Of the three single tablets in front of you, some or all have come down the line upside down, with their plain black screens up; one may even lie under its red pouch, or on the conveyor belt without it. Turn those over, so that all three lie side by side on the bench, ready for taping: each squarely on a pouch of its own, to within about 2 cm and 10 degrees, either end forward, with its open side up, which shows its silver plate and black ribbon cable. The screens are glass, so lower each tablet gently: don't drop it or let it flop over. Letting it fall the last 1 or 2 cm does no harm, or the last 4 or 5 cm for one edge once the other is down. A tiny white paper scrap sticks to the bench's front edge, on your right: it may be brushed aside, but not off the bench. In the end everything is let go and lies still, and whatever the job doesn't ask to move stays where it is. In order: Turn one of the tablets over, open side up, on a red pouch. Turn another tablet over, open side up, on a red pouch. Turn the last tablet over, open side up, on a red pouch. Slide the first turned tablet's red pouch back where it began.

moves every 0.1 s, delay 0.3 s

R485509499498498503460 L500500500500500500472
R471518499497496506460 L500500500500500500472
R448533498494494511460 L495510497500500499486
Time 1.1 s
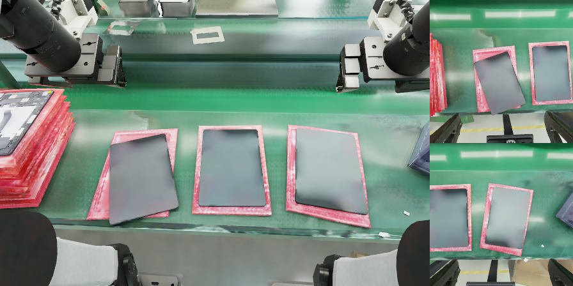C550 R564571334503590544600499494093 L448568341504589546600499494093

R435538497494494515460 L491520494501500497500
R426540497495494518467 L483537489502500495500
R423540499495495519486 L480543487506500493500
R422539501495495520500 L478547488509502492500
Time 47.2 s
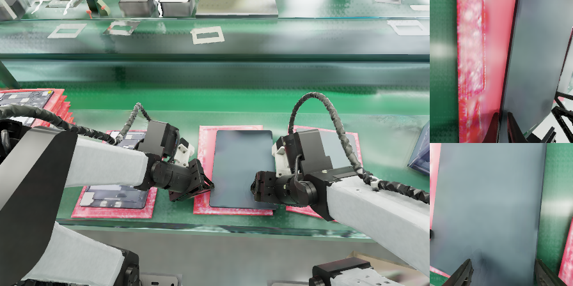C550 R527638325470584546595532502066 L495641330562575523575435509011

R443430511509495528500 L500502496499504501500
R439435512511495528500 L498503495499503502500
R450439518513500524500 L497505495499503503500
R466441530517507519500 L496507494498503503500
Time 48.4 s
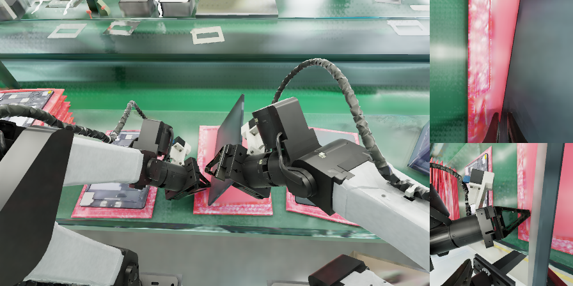C550 R500611318436568536572569497067 L492640331562575522575435509011

R504461540522510502500 L485421526497502525500
R504464538522509502500 L490429517493500530500
R505471533519509501500 L494437513491498534500
R506480527515508500500 L505459505491496537500
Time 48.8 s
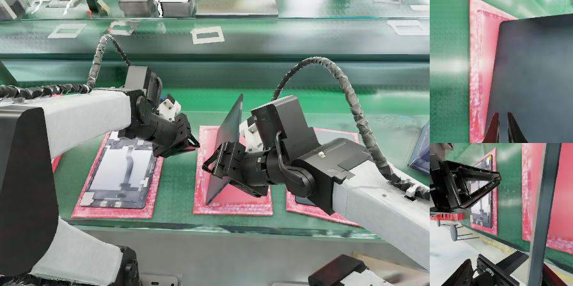C550 R498609319435566537571571498067 L487617349554579528582443505011

R506487520511506499500 L512476498492494539500
R504491514508504499500 L511495490492493535500
R502494509506502499500 L504501491495492530500
R501497504503501500500 L489501493497491521500
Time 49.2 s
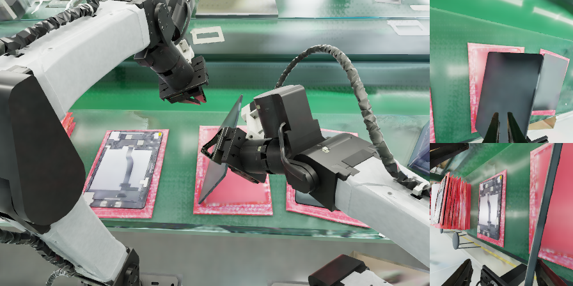C550 R498603325435561546569572502066 L492595359535589529593463501011

L482496497500492514500
L482492499501494509500
R500502498 L486491500501496506500
R500502498 L489491501502497505500
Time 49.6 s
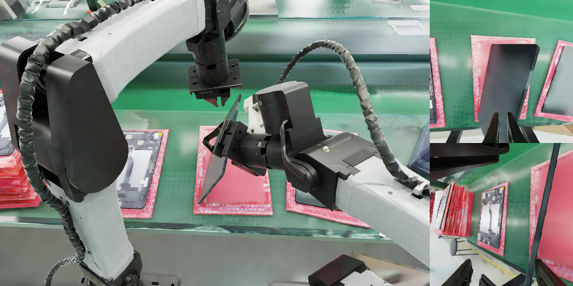C550 R499600329437557553570571505066 L501596357509597523599490503011

R500502498 L490493501501497504500
R500502498 L492495500501498503500
R500503498 L495497500
R500503498 L497499500
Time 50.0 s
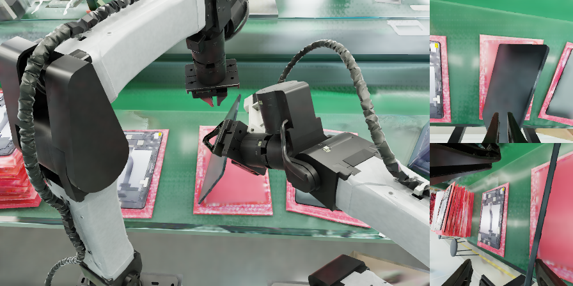C550 R499600329437557554570572506066 L499595356504597524600494506011

R500503498 L498498501
R500503498 L499498501
R500503498
R500503499
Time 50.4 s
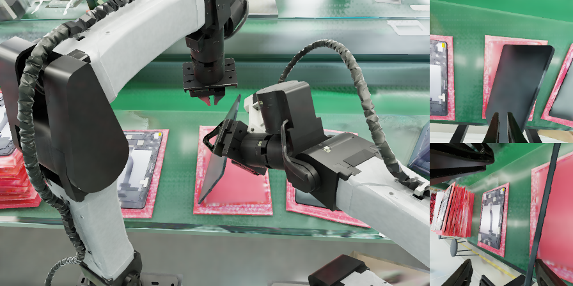C550 R499600329437556554570572506066 L497594356501597524600497507011

R500503499
R500503499
R500503499 L506502501501504498540
R500503499 L511503502501508495540
R500503499 L516505504502512493540
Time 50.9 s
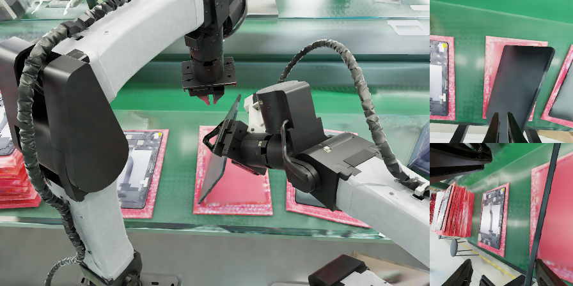C550 R499600329437556554570572506066 L497594357501597524600497508011

R500503499 L518507503502516492525
R500503499 L519506503503517491514
R500503499 L520504504504518490500
R500503499 L520505504504516490500
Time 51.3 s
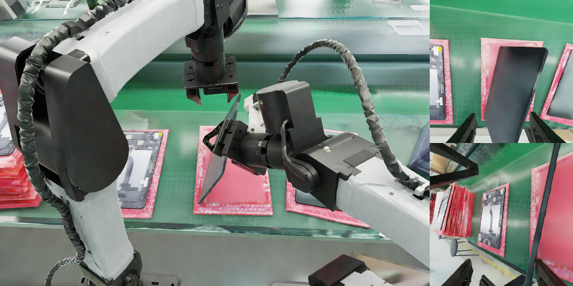C550 R499600329437556554570572506066 L499595357505597525600494503067

R500503499 L520507503505515491500
R500502499 L517513501504511492500
R500502499 L515518500504508494500
L514519500504506495500
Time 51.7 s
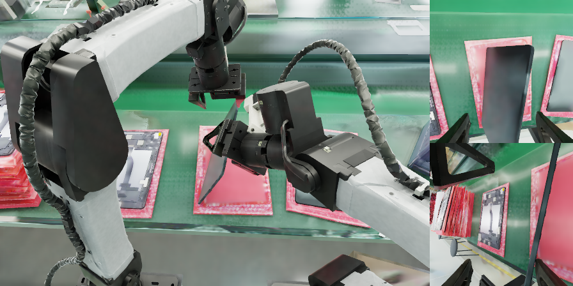C550 R499600329437557554570572506066 L503599358514596523599488489075

L513518501505505495500
L512508501505504495500
L511500501505504495500
L511492501505504495500
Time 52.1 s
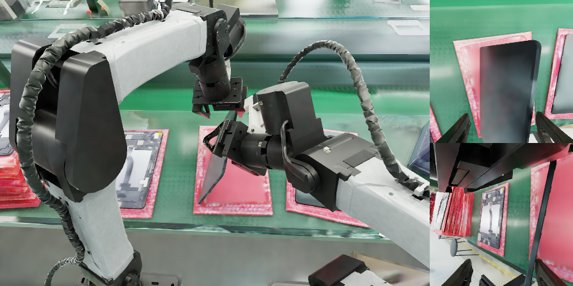C550 R499600329437557554570572506066 L504607358517596522598486485075

L509492499504503496500
L508493497503503497500
L507493497503503497500
L506494497502503497500
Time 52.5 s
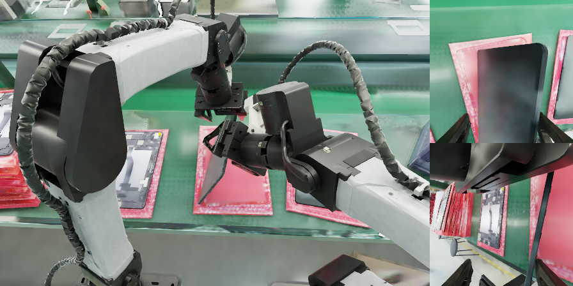C550 R499600329437557554570572505066 L505610359518596524598485485075

L503497499501502498500
hold
L500503499
L500502499
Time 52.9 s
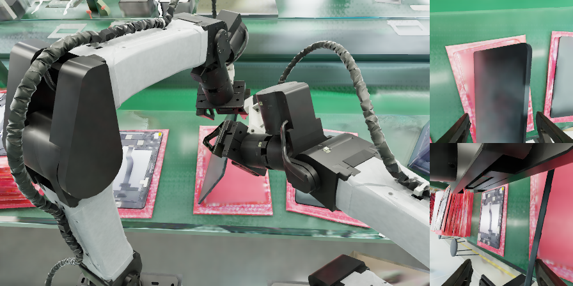C550 R499600329438557553570572505066 L507608359521594525597484483075

hold
hold
hold
R510493502501502494500 L481500504500500500460
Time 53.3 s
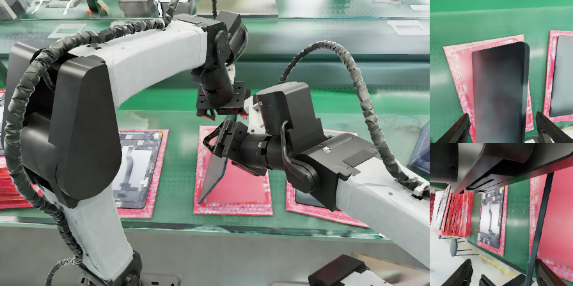C550 R499600328438557553570572505066 L507609358522594525597483481075

R519486503501504488500 L462500508500500500460
R534483505503507480500 L447500510500500500460
R545482507506509474500 L434504512499499503465
R553491504506510471500 L456505506499501503475
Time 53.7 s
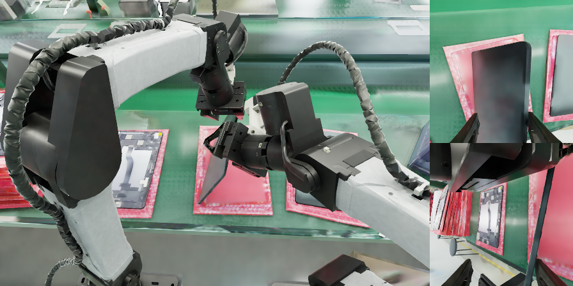C550 R500601328438558553570571504066 L507609358522594525597483481055

R556497501504510469500 L484503498498503501494
R549497501504509473500 L499480498502504501495
R541495501504508477500 L502458500504504499495
R528494501504505484500 L506454500503501488495
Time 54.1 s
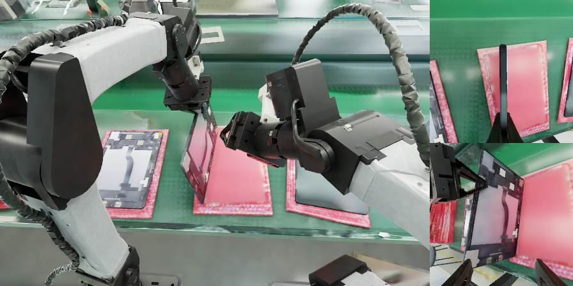C550 R511597329455568558583555500066 L490608363523594526597480485006

R519492502504503489500 L511456502502498475495
R512489503504502493500 L514475497498496463495
R509488504504502495500 L516488497495494456495
R507487504505502496500 L521496497494494451495
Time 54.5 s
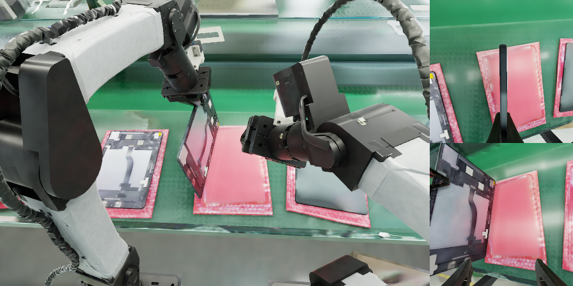C550 R520599329472575560592539495066 L490601363527592528596478481006

R507488505505502497500 L526495501496495448495
R505490504504501498500 L528497505499497448495
R503493502502501498500 L527498507502499449495
R502496501 L525501508504502454495
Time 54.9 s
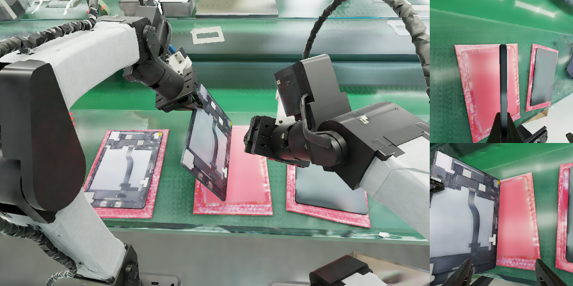C550 R522598329475575561593535495066 L491604361555580524583445493006

L521504510505503458495
L516507512505504468495
R499502499 L511512511505504476495
L507510509505503485495
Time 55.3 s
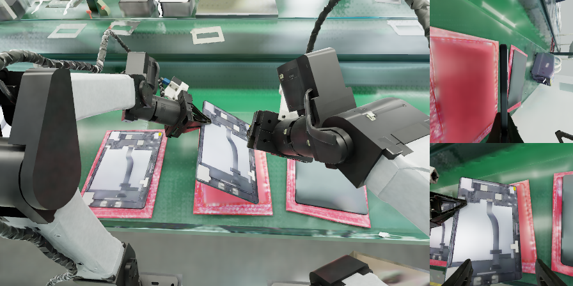C550 R523595330477574563594534495066 L496613359581554525555417501006

L504512508505502489495
L502515505503502493495
L501519504501501495495
L500513502500501495495
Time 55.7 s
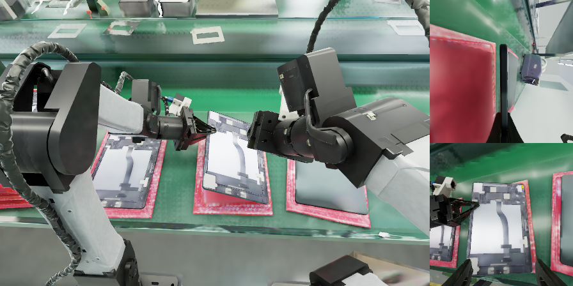C550 R523595330477574563594533494066 L498623361588540526541409501006

L500508502500500497495
L499506501
L500505501
L500505501
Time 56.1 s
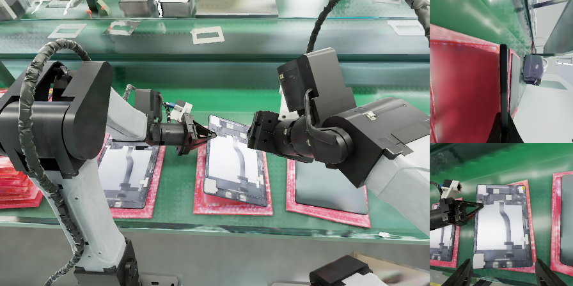C550 R523595330477574563594533494066 L498628361589538526539408499006

L499505501
L500505501
L499505501
L499504500
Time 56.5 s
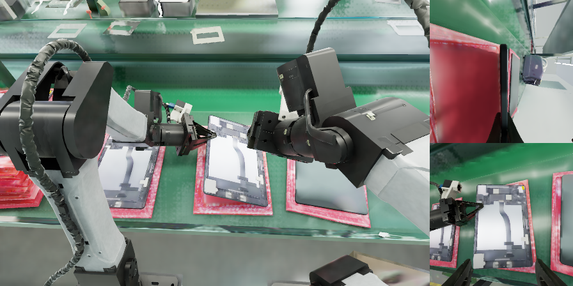C550 R523595330477574563594533494066 L498628361589537526539408499006

L499504500
L499503500
L499503500
L499503500
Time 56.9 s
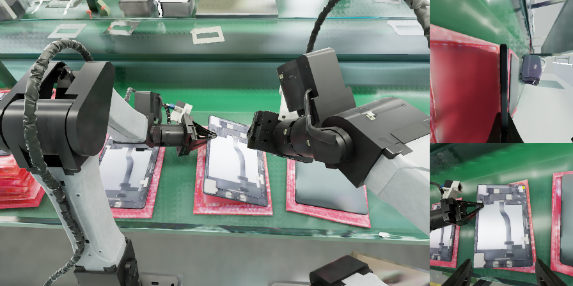C550 R523595330477574563594533494066 L498629362590536526537407499006

L499502500
L499502500
L499502500
L499502500
L499502500
L500502500
L500502500
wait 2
L498506500499500504530
L496510501499500509530
L496511502501501512521
L498504505504503512500
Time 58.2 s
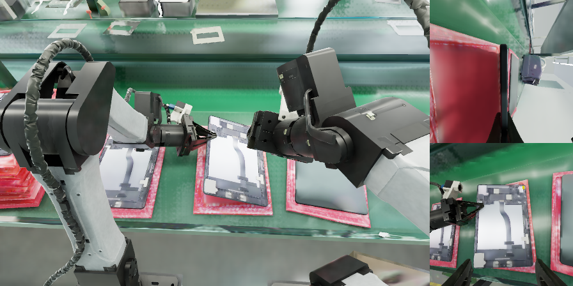C550 R523595330477574563594533494066 L498629362589536526538407500010

L497500507506504512500
L497498507506504512500
L494496506507504512500
L493494506507505512500
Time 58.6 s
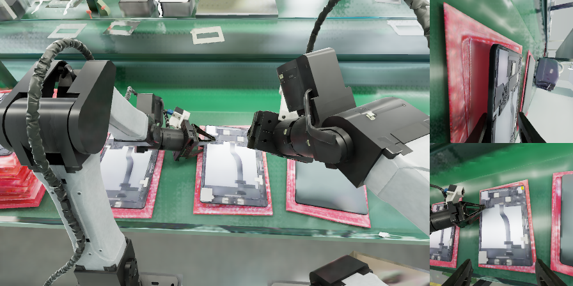C550 R523595330477574563594533494066 L495636361582550527550414506035

L486493506506504513500
L480493505506502513500
R511505499 L471490506506501514500
R521510498 L465486506505500513500
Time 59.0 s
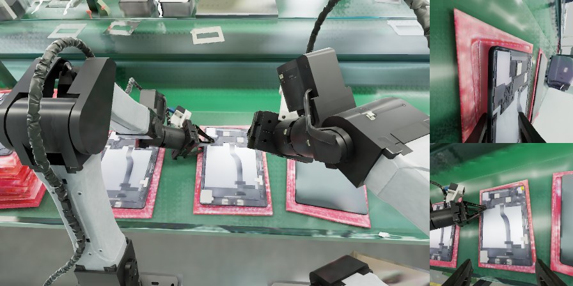C550 R523595330477574563594533494066 L494638362578557525558419504035

R539518496499500499500 L467474506505500513500
R547521494 L474462503505501511500
R553524492500495498500 L505459493505505507500
R552526491500492498500 L530462485504508503500
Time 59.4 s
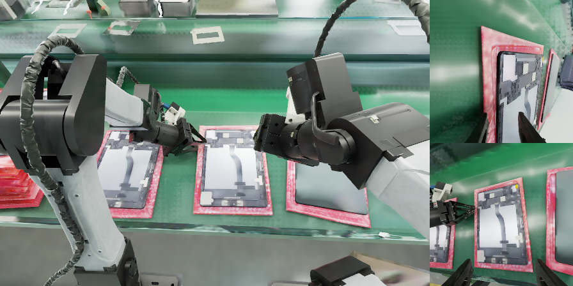C550 R526598330479575562594533491066 L488638363571566524567426502035

R549525492500489498500 L560472471501510501500
R547525492501487498500 L579478461499511500500
R547528493500486498500 L586483455497509499500
R548528494501487497500 L586484459498507498500
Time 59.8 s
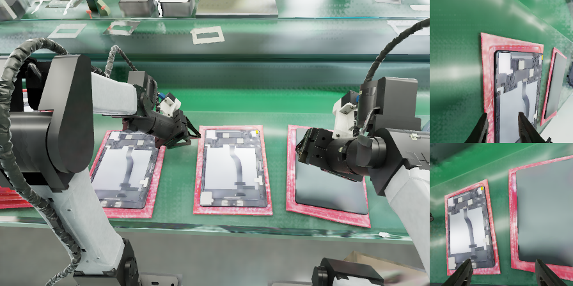C550 R548606327486577562593532480066 L484632362563573525576435500035

R546526496503487497500 L585484465499505498500
R546523499504488495500 L586484466500504497500
R538520503506489494500 L580489472500503497500
R532519506507490494500 L575493480500502496500
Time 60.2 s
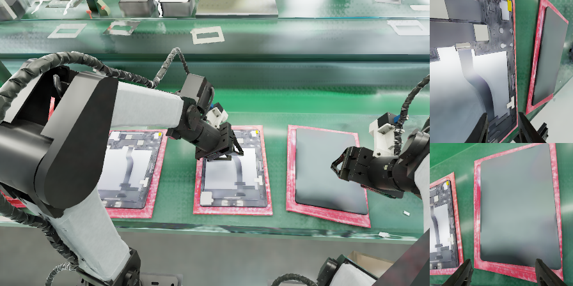C550 R571619323485582556592532478066 L515630343563577508578438489035

R521515508508491494500 L553503492500500495500
R513513508507493495500 L534510501501498495500
R504506508506494497500 L519503507502497494500
R500502505505496499500 L514495508503498494500
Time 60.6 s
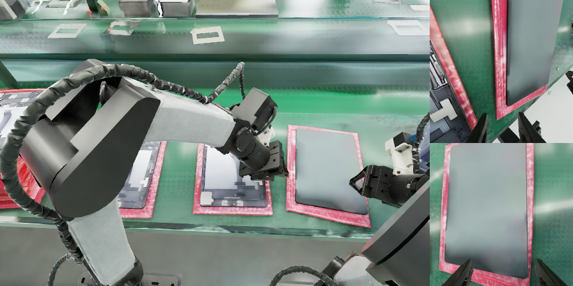C550 R583630321483583554593531481066 L539632329561579500578440483035

R498499504504497500500 L511489505503499494500
R496499503503497501500 L510489503502500494500
R496499502502498502500 L509490501502501495500
R495499501502498502500 L508490500501502495500
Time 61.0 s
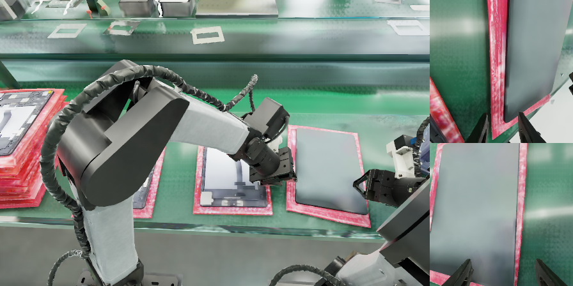C550 R586633322485582556595527486066 L543637330561579502579440486035

R495499501502498502500 L507491499501502495500
R496500500 L506492499501501496500
R498500500 L504493499500501497500
L502495498
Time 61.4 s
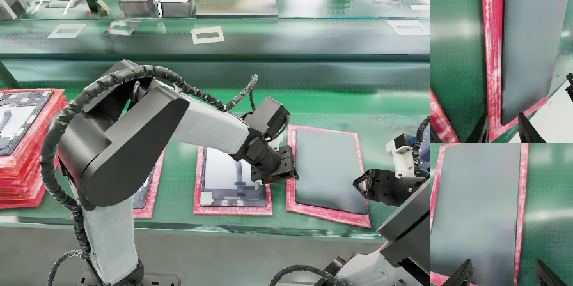C550 R586632323484581557595527487066 L544636331562578503578439486035

L501496499
L500496500
L500497500
L500497501
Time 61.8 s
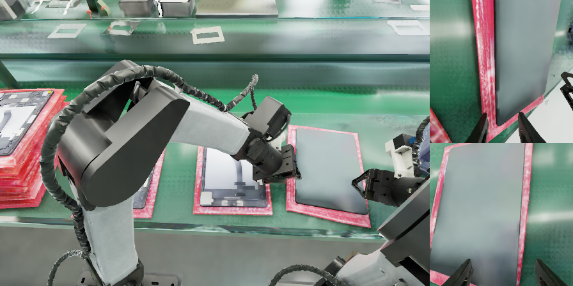C550 R585632323483580558595528489066 L545635331564577502576437485035

L499497501
L499497501
hold
hold
hold
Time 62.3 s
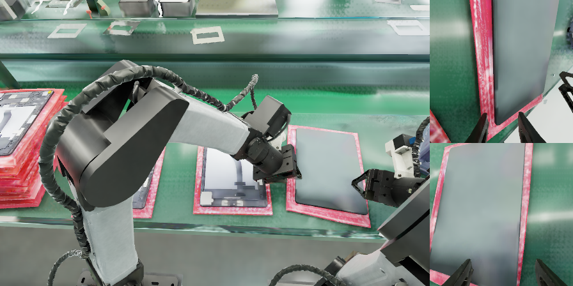C550 R585632323483580558595529489066 L545634331565576502576436485035

hold
R502504500 L502505499500500501476
R503508500 L505510499500500501476
R503514501 L507516500500500501487
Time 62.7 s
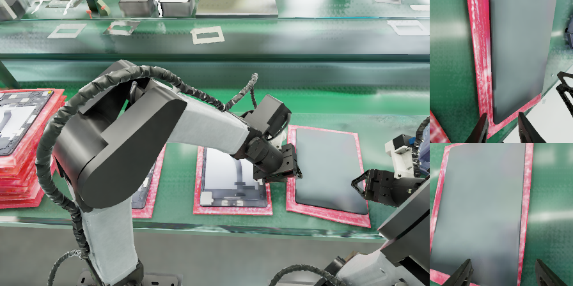C550 R585632323483580558595529489066 L546634331565576502575436485035

R503518501 L508522500
R503518502 L505526502
R504515503502500497500 L502527503
R505510504502500496500 L500523503
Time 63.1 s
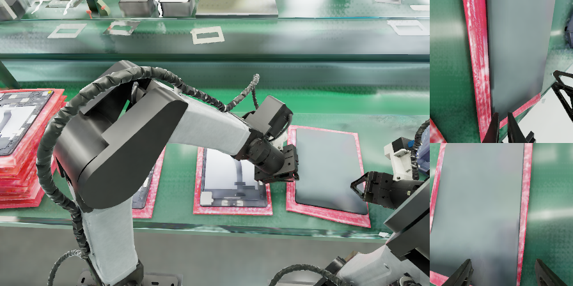C550 R585635322481580557594531488066 L547634330565576502575436484012

R505508504502500496500 L500521502
R505505503501500497500 L499518502
R503505501 L499517502
R501505500 L498516501
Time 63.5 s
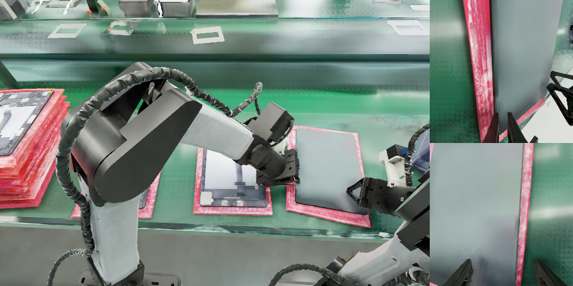C550 R585640322481580557594530488066 L548638330566576502575436484011

R500505499 L498516501
R500505498 L498516501
R500505498 L498516501
R500505498 L497514500
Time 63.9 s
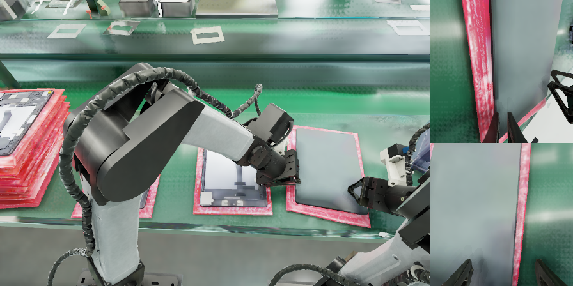C550 R586640323482579558595529489066 L548638330566575502574435484011

R499505498 L498508500
R499505497 L498506500
R499504496 L498505499
R499504496 L498505499
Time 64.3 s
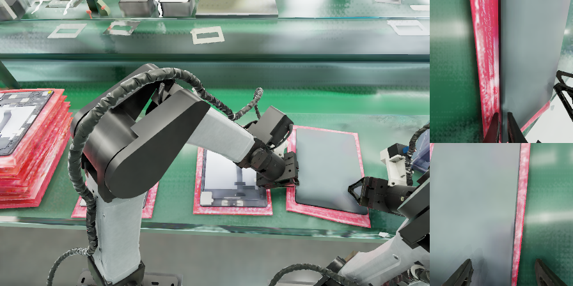C550 R586640323483579559595529489066 L548641331565576502575436485011

R499504496 L499505499
R499504496 L498505499
R498504496 L498505499
R498504497 L498505499
R498504497 L498505499
R499504496 L498505499
R498504496 L499504499
R498504496 L502505498
R498504497 L505506498
R498504497 L508505496500498501500
R498504497 L511505493500496501500
R497504496 L516505490500494502500
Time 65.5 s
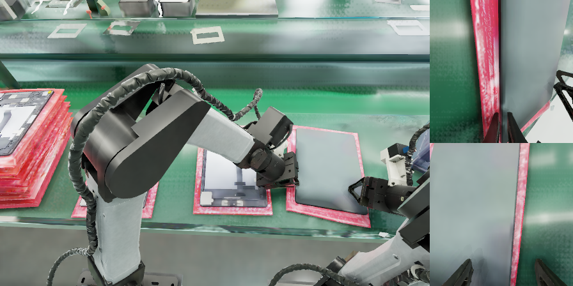C550 R586640324483579559595528489066 L548641331566575502575435485011

R496503497 L519504486499494501500
R494502497 L518504486498494501500
R493501497 L516504485497495501500
R493501497 L512504487496498501500
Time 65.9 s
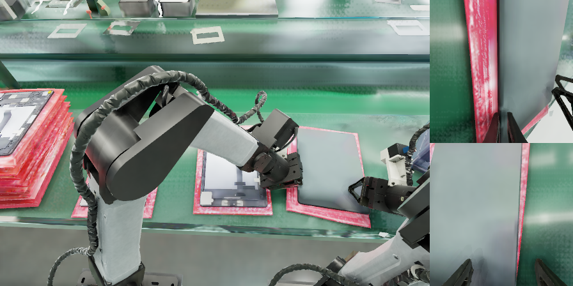C550 R586640324484579559595528489066 L551641331565576508576436487011

R494501497 L509504487496500501500
R494501497498501503500 L507504487496502500500
R494500497498501503500 L506504487496503500500
R494500497498501503500 L506504487496504500500
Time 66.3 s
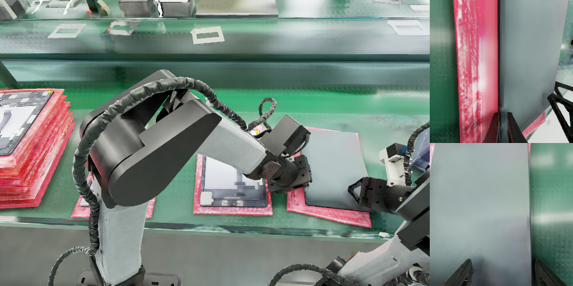C550 R586640324485579559596526490066 L554641330564576514577437492011

R494500497498501503500 L506504487496504500500
R494501497499501503500 L506504487496504500500
R494501497499500503500 L506504487496504500500
R495501497 L506504487496504500500
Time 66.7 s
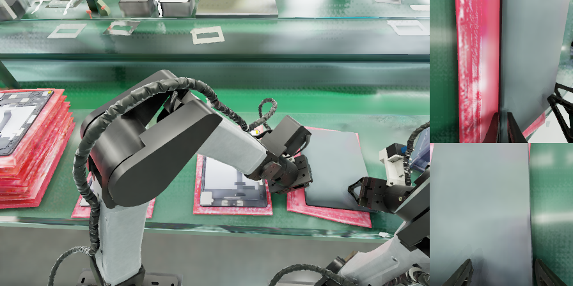C550 R586640324485579559596526489066 L554641330564576514577437493011

R495501498 L506504487496504500500
R495501498 L506504487496504500500
R496501498 L506504487496504500500
R496501498 L506504487496504500500
R496501498 L506504487496504500500
R496501498 L506504487496504500500
R496501498 L506504487496504500500
R496501498 L506504487496504500500
R496501498 L506504487496504500500
R496501498 L506504487497504500500
R497501498 L506504487497504500500
R497501499 L506504487497504500500
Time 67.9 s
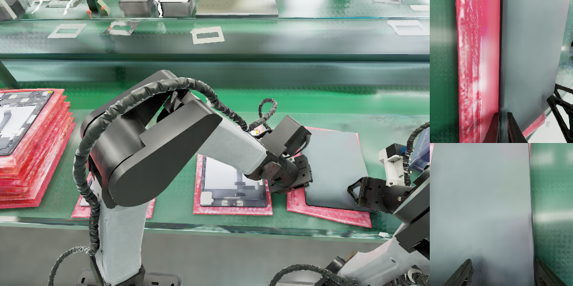C550 R586640323485580559596526488066 L554641330564576514577437493011

R497501499 L506504487496504500500
R497501499 L506504487496504500500
R497501499 L506504487496504500500
R497501499 L506504487496504500500
R497501499 L506504487496504500500
R484502496499500508500 L508499492497507498500
R470503493498499514500 L510495497497510496500
R473495497500499514500 L510495496497509496500
R476487500502498514500 L510495496498508497500
R475475500502498517500 L510495496500506497500
